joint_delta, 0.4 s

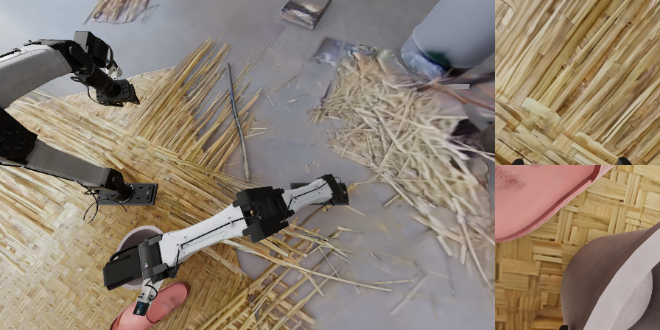R joints 111 148 132 -51 -7 -54, -234 177 123, -26 30 -92, 27 94 23, 16. L joints -2 90 70 -57 -3 -14, 327 363 222, 24 6 -97, 20 -98 -1, 59. Camera -128 -91 746, 36 0 -93, 0 -100 0

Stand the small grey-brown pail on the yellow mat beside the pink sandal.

R502499502491502505484 L500500500500500500501
